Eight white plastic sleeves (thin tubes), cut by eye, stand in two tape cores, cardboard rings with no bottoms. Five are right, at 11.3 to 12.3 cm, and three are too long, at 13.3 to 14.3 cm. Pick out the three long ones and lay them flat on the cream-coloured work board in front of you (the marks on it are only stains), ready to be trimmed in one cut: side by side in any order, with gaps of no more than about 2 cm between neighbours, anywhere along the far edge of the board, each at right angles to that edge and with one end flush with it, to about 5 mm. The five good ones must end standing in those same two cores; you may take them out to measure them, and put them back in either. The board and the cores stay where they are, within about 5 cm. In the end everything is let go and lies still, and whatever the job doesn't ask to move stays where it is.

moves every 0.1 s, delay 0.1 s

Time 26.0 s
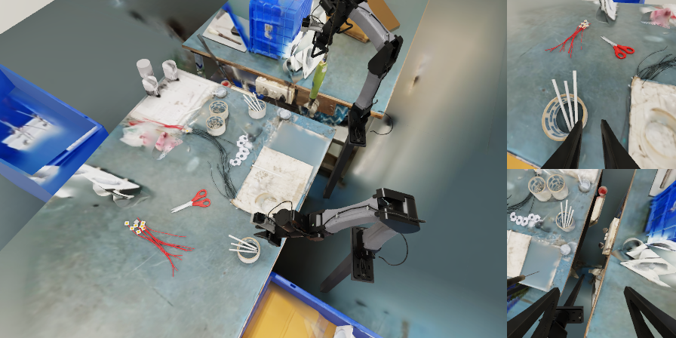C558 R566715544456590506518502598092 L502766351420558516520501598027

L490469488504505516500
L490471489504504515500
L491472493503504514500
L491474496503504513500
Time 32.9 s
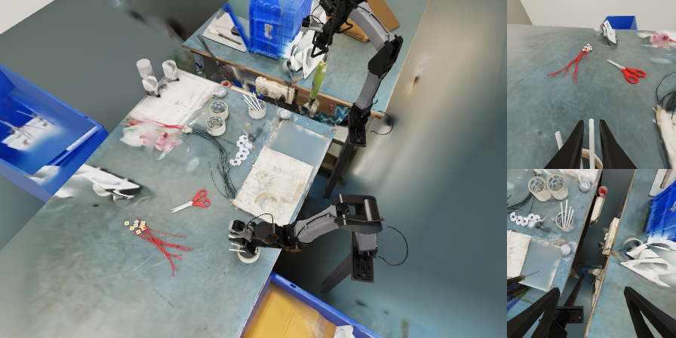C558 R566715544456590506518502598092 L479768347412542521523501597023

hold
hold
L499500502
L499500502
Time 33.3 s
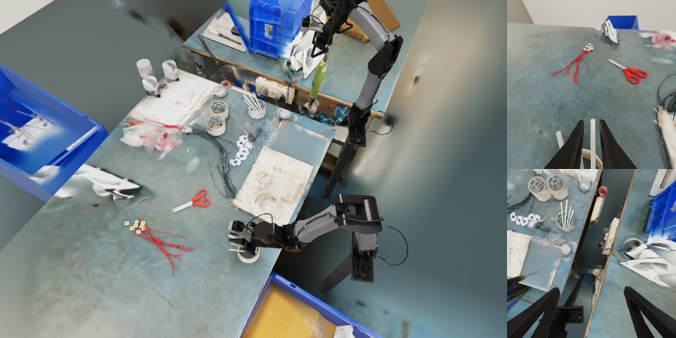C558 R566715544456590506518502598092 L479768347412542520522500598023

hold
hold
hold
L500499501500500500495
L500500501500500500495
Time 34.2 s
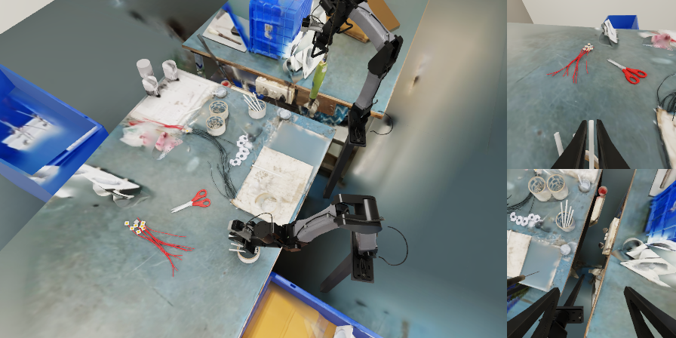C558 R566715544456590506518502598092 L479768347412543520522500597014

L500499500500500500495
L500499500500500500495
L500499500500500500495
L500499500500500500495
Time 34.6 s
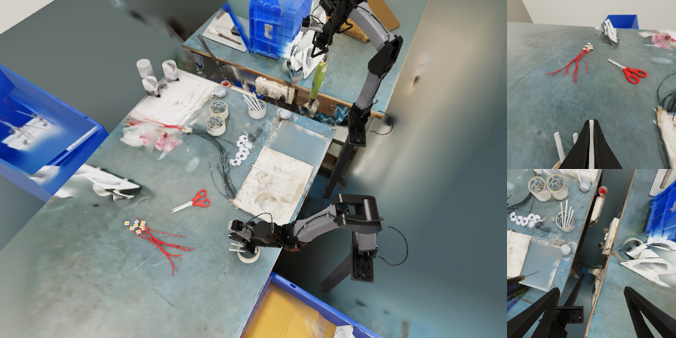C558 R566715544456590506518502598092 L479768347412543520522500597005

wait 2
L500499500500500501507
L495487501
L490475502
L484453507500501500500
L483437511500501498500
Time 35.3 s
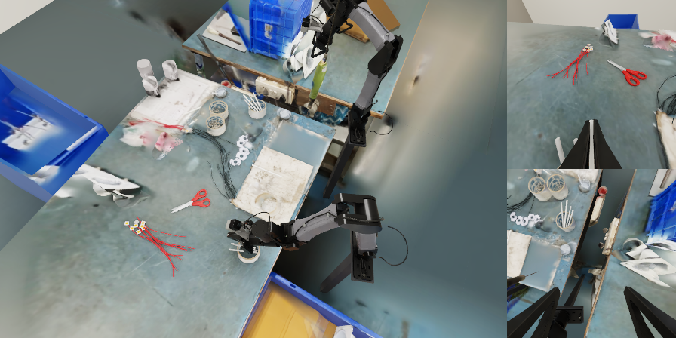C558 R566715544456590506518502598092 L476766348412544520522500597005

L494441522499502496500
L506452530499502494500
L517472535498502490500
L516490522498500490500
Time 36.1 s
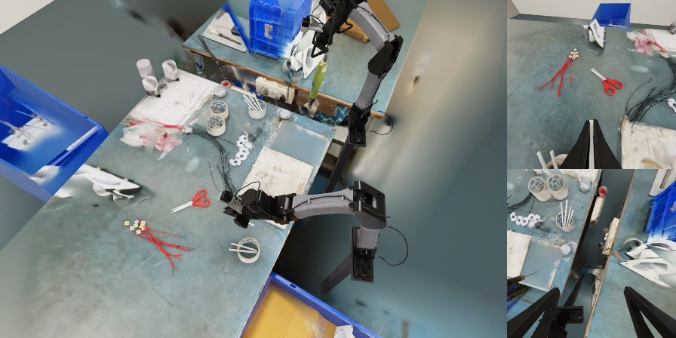C558 R566715544456590506518502598092 L476749368421556524529499596005

L515491527499501495500
L515495525498500493500
L516497530498500491500
L513498525498500493500
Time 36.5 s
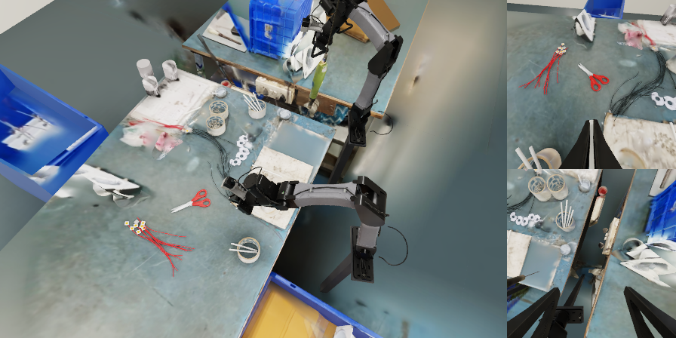C558 R566715544456590506518502598092 L479748378425560526531499595005

L514508526498501491500
L515519525497500488500
L516523530496501486500
L514518525497501488500
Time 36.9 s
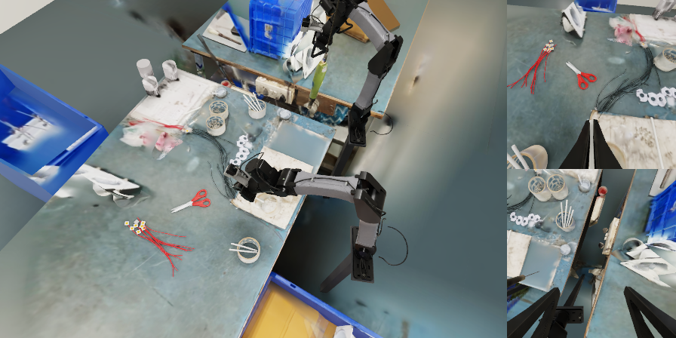C558 R566715544456590506518502598092 L483748389430566527534497594005

L515517525497501489500
L514518524496500488500
L515520530496501487500
L514519524496501489500
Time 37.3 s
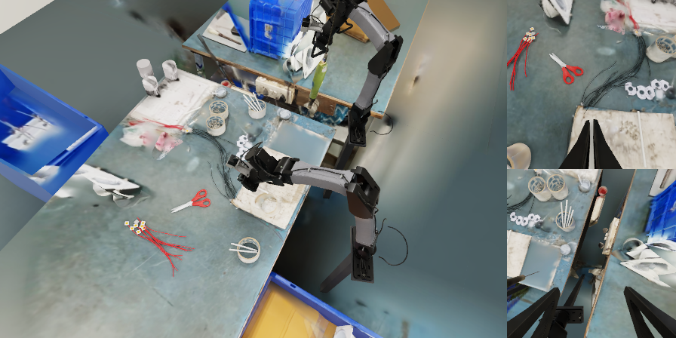C558 R566715544456590506518502598092 L486751400437573528537496593005

L516521522496501489500
L516523522496501488500
L515524528496501488500
L515522523496501489500
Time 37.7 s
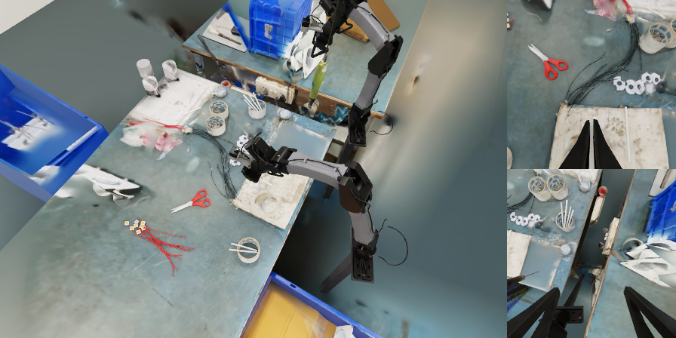C558 R566715544456590506518502598092 L490755411445579529540494592005

L517524522496501489500
L516526521496501489500
L515529527496501489500
L515526521496501490500
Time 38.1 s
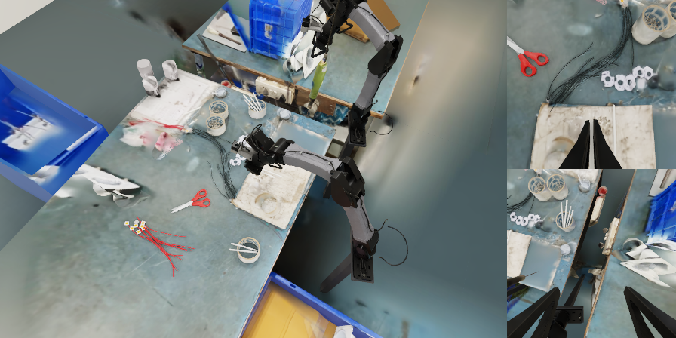C558 R566715544456590506518502598092 L493760421453583529542492591005

L516529520496501490500
L516530519496501491500
L514532523497501491500
L514530519497501492500
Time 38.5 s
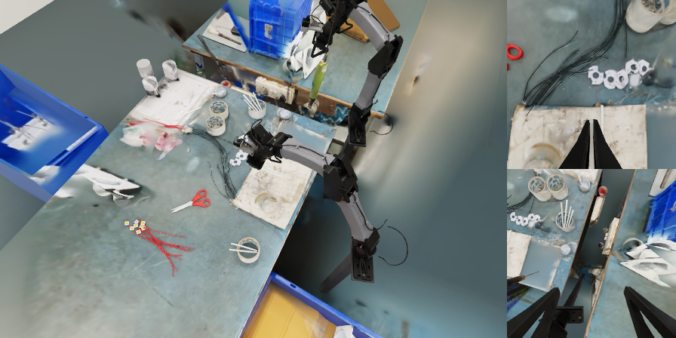C558 R566715544456590506518502598092 L496767430459587528543491590005

L513529515497500493500
L511525510498500494500
L508523509498499496500
L508522508498500497500
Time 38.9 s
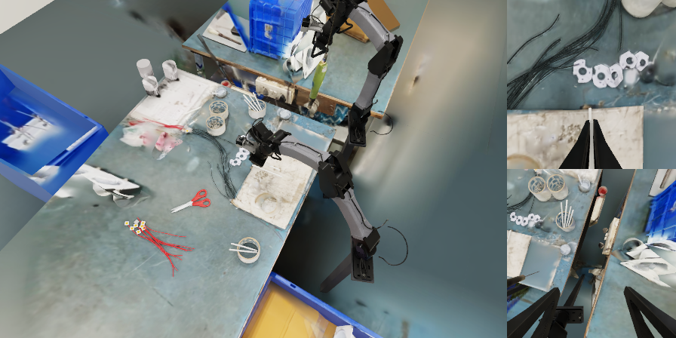C558 R566715544456590506518502598092 L500774436463589528543490590005

L506520507499500497500
L504516506
L501514506
L500513506
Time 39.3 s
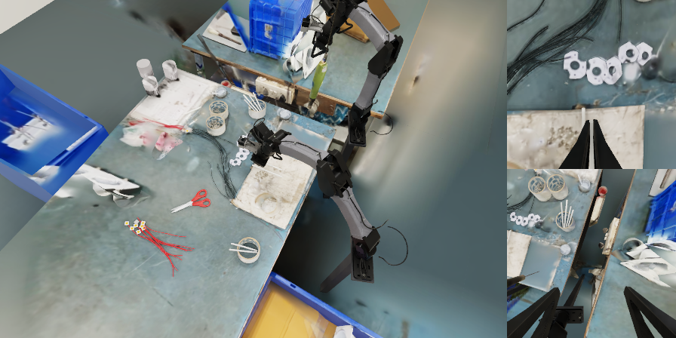C558 R566715544456590506518502598092 L502778438465590526543490590005

L500513508
L501513508
L500511506
L499508504
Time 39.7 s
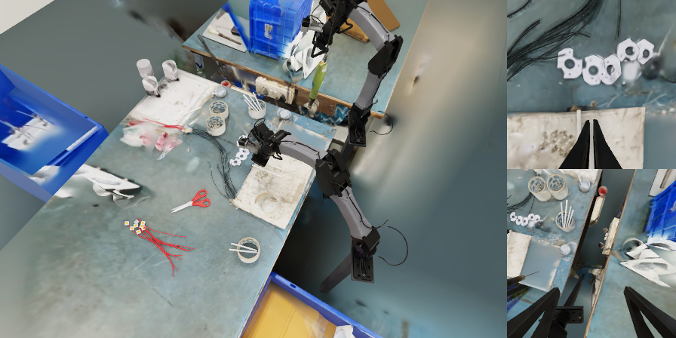C558 R566715544456590506518502598092 L503781440466590527543490590005

L497506502
L497506501
L497507500
L497507500
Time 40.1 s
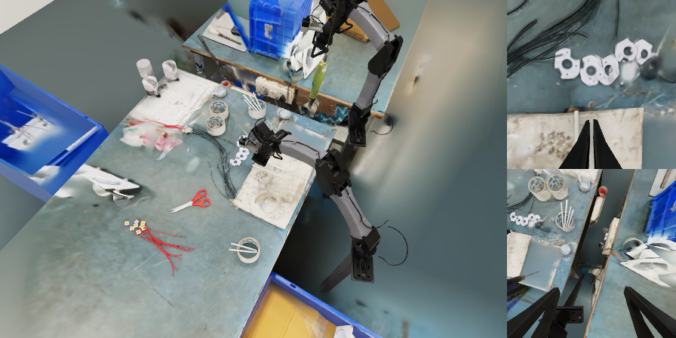C558 R566715544456590506518502598092 L503781441466590527543490590005

L498507500
L498507500
L498507500
L498507500
L498507500
L498507500
L498507500
L498504500
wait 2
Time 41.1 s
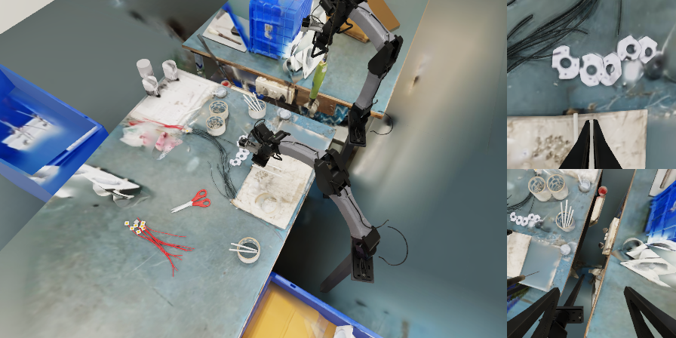C558 R566715544456590506518502598092 L503783441466590527543490590005

L498499499
L498499499
L498502498
L498505497
L497508496
L497511494499499500500
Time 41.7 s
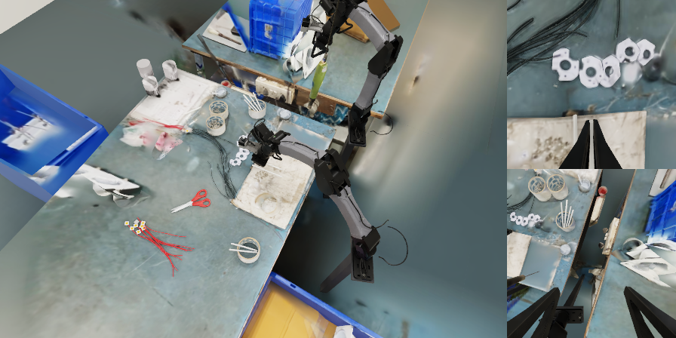C558 R566715544456590506518502598092 L502782441465590527543489590005

L498514492
L500515492497499499500
L502515491497499498500
L503514491497499498500
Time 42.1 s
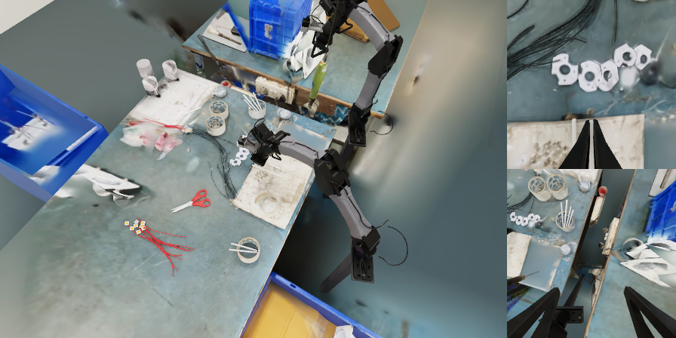C558 R566715544456590506518502598092 L501782442464589529543489589005

L503512491497499498500
L504512491497499497500
L504512491497499497500
L503512491497500497500
L504512492497500497500
L504512492497500497500
L504510492497500498500
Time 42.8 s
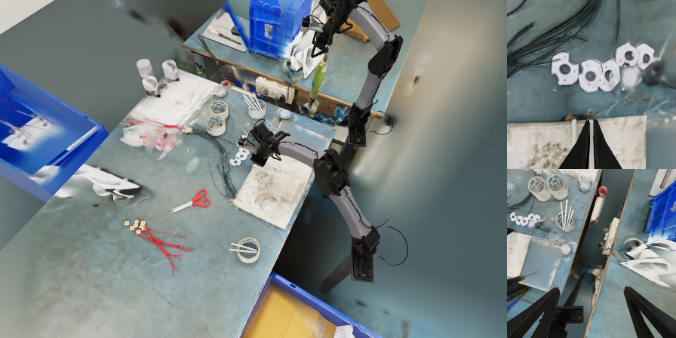C558 R566715544456590506518502598092 L501783442464589528543489590005

L504510492497500498500
L504510492498500498500
L503510491498500498500
L503510491497500498500
L504508492498500498500
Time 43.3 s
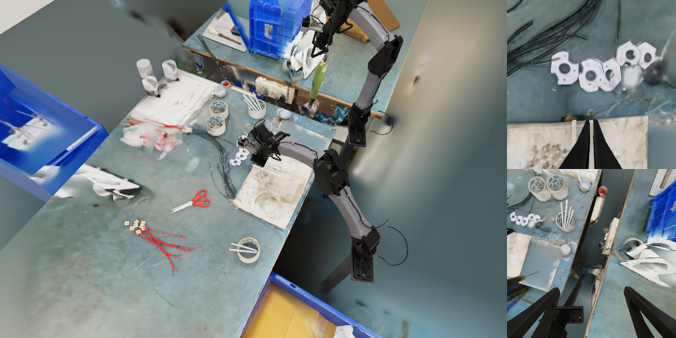C558 R566715544456590506518502598092 L501784442464589528543489590005

L504508493498500498500
L503508492498500498500
L503508492498500498500
L503508492498500498500
L504508493498500498500
L504508493498500498500
L504506494
L503505494
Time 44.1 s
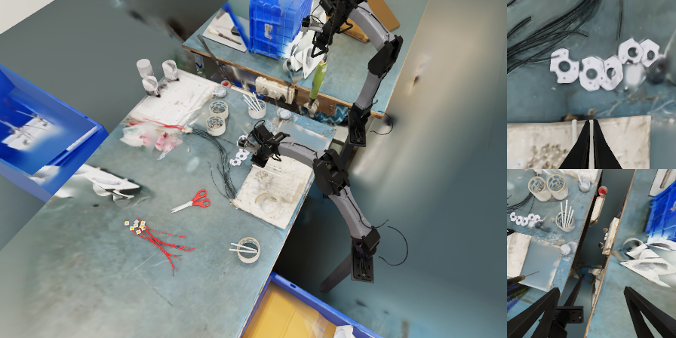C558 R566715544456590506518502598092 L501785442464589527543490590005

L503504494
L503504495
L502504495
L502503495
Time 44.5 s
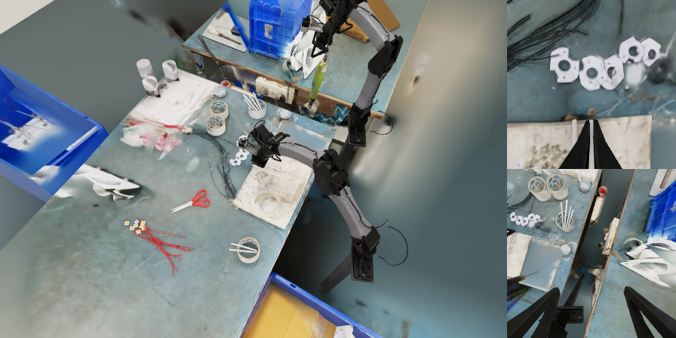C558 R566715544456590506518502598092 L502785441464589527543490590005

L502503495
L501503495
L501503495
L501503495
L501503495
L501503495
L501503495
L501503495
L501502495
L500500497
L500498498
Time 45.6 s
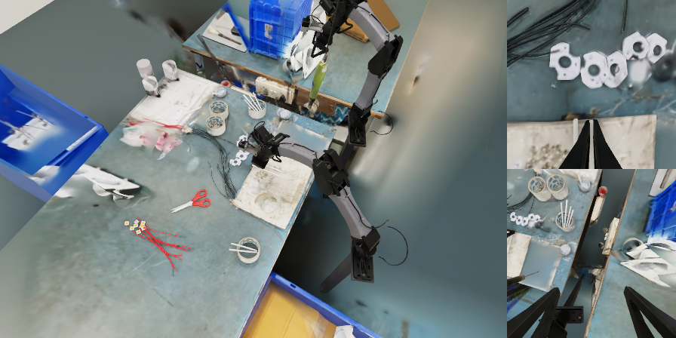C558 R566715544456590506518502598092 L502786440465590526543490590005

L499498499
L499498499
L499497499
L499497499
L499498499
L499498499
L499498499
L499498499
L499497499
L499498499
L499498499
L499498499
L499498499
L499498499
L499498499
L499498499
L500498499500500500514
L501498500500500500508
L502498501
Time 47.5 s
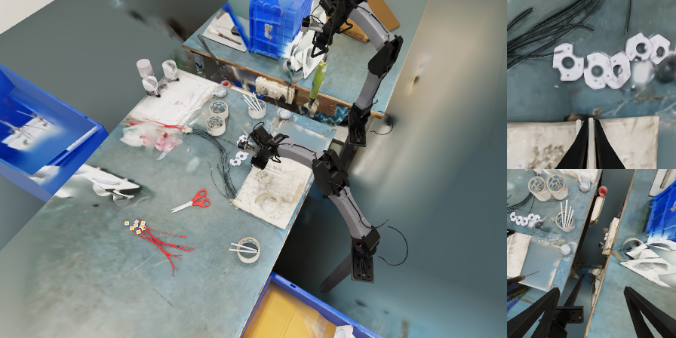C558 R566715544456590506518502598092 L501786440465590526542490590012

L503498500
L503498501
L503499500
L503499500
R489506496500501502460 L503489500
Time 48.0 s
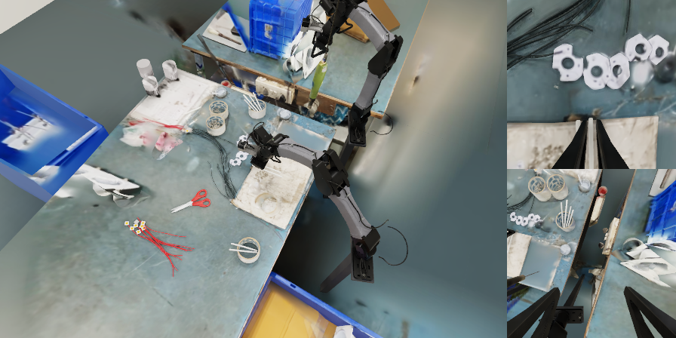C558 R566715544456590506518502598092 L501786440465590526542490590014

R479513492499502503460 L502478501
R468519489499503506460 L504469499
R462517489501505509474 L504460498
R459513492503508513483 L505455497
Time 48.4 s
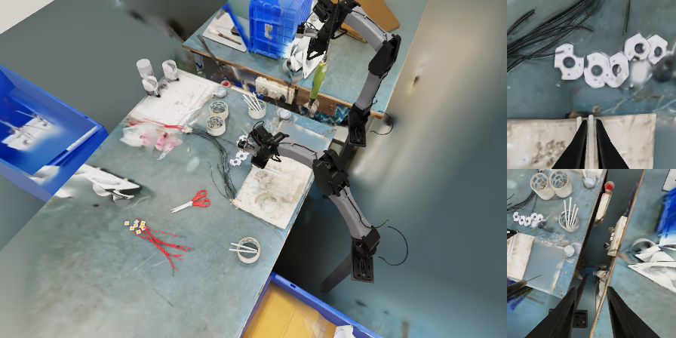C558 R560722540457590501517507598037 L502785439466591525542491590014

R468503498504508512500 L504457498
R467502500504509514500 L503448492
R464504500504509515500 L503440485503501503500
R459510495503509516500 L503434479503501503500
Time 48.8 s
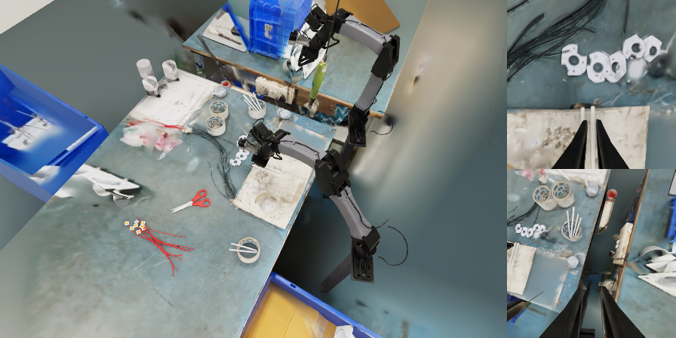C558 R551729536451587503521509597027 L503779437467592524542491591014

R466503498503508514500 L504444483502501502500
R464502501504509515500 L505456477
R461502501504510517500 L506467471
R457508496503510518500 L505467464
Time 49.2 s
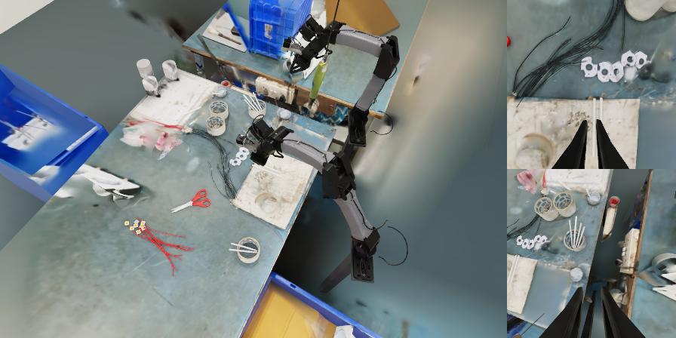C558 R542736533445583504526512596027 L501766431464590524541492591014

R465501499503509516500 L505469471
R463498501503509518500 L504470471502503500500
R460499501503510519500 L506475471502504500500
R457508497502510519500 L506478464502504499500
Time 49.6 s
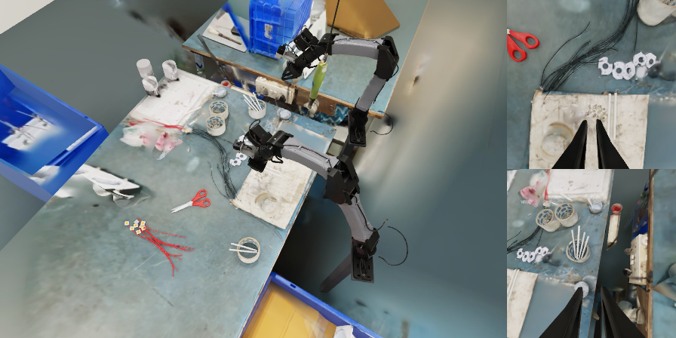C558 R533742530437578507530515594027 L499761419464590523539493592014

R464504499502508516500 L503478473503504500500
R462506502502509516500 L502477473503504501500
R460509502502509516500 L503480472503505501500
R456516497502509516500 L504482466503505500500
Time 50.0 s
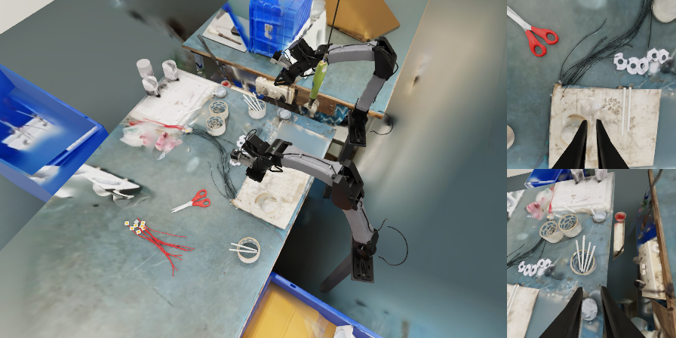C558 R525747526430570510533519593027 L497759407465591522539493592014

R464511499501508513500 L502481475503504501500
R467507501502508513500 L502481483504504502500
R469503503502508513500 L506484492504505502500
R471506501502507512500 L507486493504505501500
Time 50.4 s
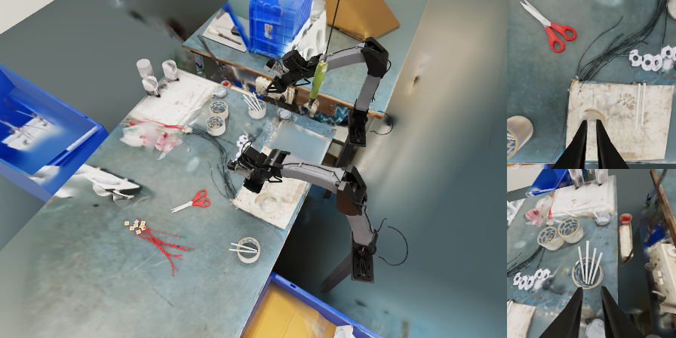C558 R516755524426566513535522591027 L496757396466591521538493592014

R475509500502506510500 L505485495504504502500
R479506501502505509500 L502484495504503503500
R481502502502505509500 L503484497504503503500
R483500502502504509500 L502483501504503503500
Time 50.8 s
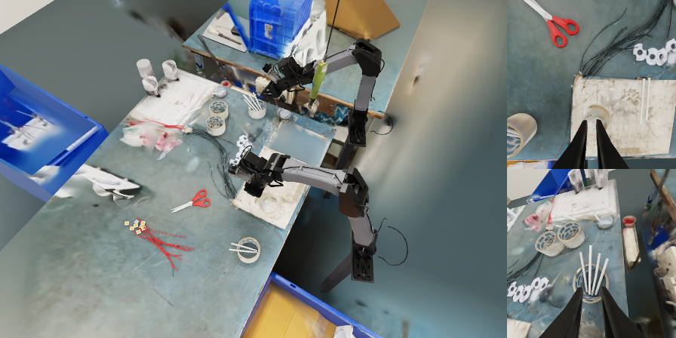C558 R511759522423562515537524590027 L497758392467592522539493592014

R487499502501504507500 L502483504504503503500
R491498502501503506500 L502483502504503503500
R493497503501503505500 L502483500505503503500
R494497502502503505500 L502484498505503503500
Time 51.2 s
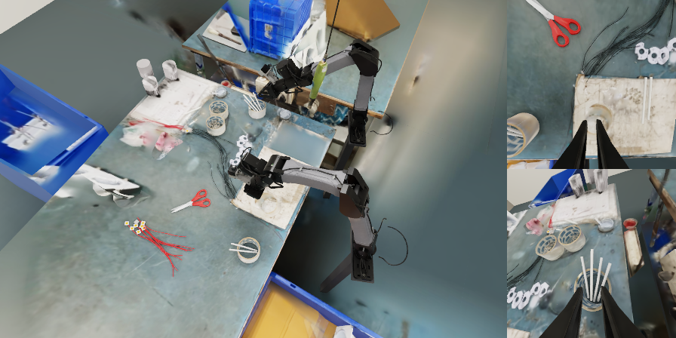C558 R508760522421559516537525589027 L496758390467592522540493591014

R495498502502503504500 L502484498504503503500
R495499502502502504500 L502484502504503504500
R495499502501502503500 L503484505504503504500
R495499502501502503500 L503484507504503503500
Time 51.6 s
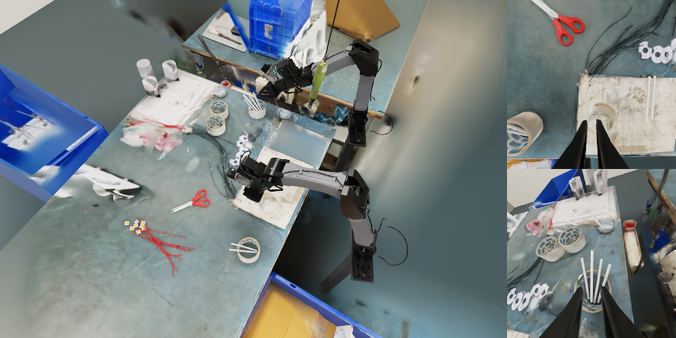C558 R508759522421559517538525589027 L496758388468592522540492591014

R495499502501502503500 L503483507504502503500
R495499502501502503500 L502482508505502503500
R495499502501502503500 L502483507505502503500
R495499502501502503500 L502483508505502503500
R495499502501502503500 L502483507504502504500
R496499502501502503500 L502483507504502504500
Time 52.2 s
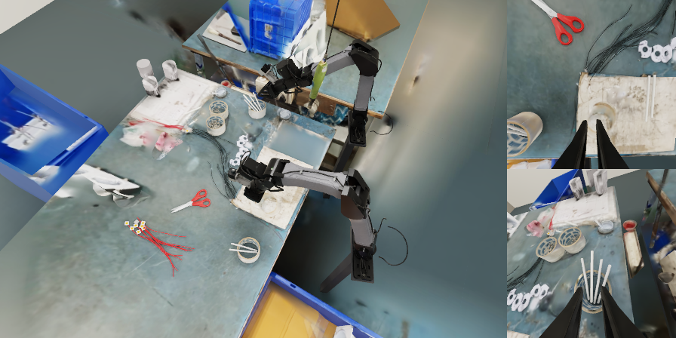C558 R508759523421558517538525589027 L497758388468592522540492591014

R497499501 L502483507504502504500
L502483507504502503500
L502483507504502503500
L502483507504502503500
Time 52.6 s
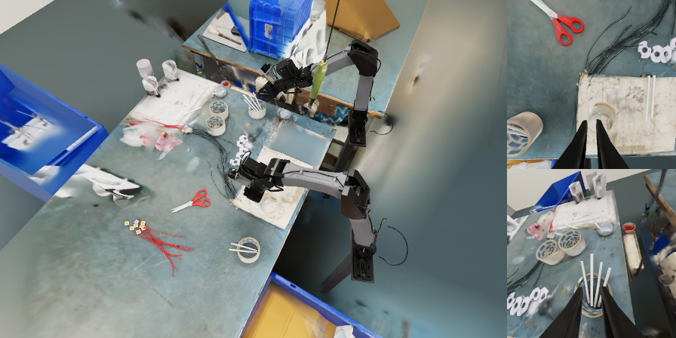C558 R507759523420556519538526589027 L496758388467592522540492591014

L502483507504502503500
L502483507504502503500
L502484506504502503500
L502487505503502503500
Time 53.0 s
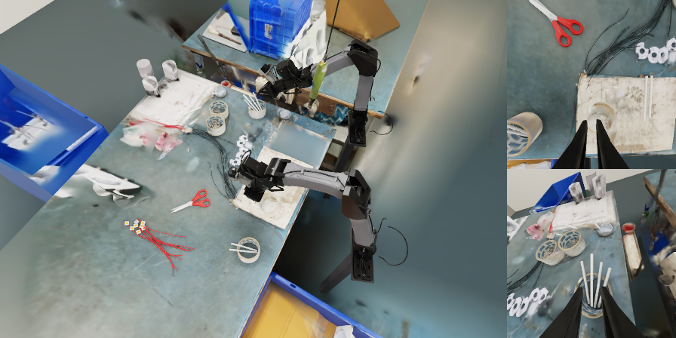C558 R507759523419556519539525589027 L497757388467591524541491591014

L501493504
L500498504
L500501503
L500501503
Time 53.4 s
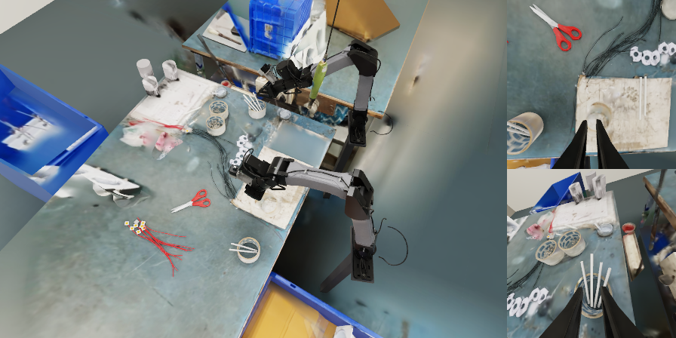C558 R507759523419556519539525589027 L497754388465590526542490590014

L500501503
L500501503
L500501503
L500501503
R489494504501500502488 L500501503
R479488509501500505488 L500501503
R465486514501501507493 L500502502
R454479518502501509500 L500502501
